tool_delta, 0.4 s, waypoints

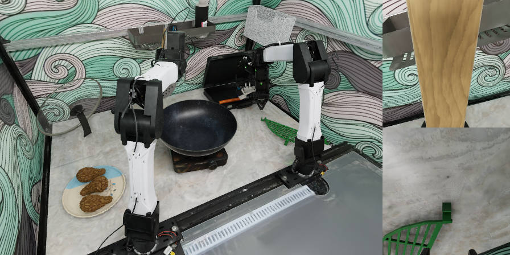R 334 577 854, 19 98 -6, 29 0 96, 30. L -112 328 840, -36 19 91, 92 24 31, 22. Camera 665, 0 64 77, 100 1 0

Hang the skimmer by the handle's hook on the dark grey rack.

R500500500500500500501 L479461556505487470478
